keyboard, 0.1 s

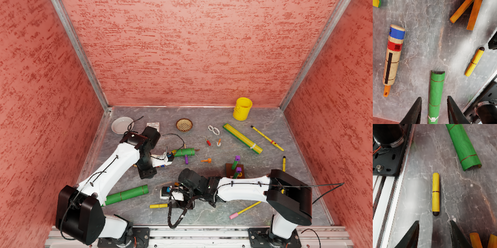R -53 822 242, -70 72 -6, -8 1 100, 36. L -152 746 336, 2 100 2, 38 1 -93, 33. Camera 883, 1 77 63, 100 -1 0

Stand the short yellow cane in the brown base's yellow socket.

-
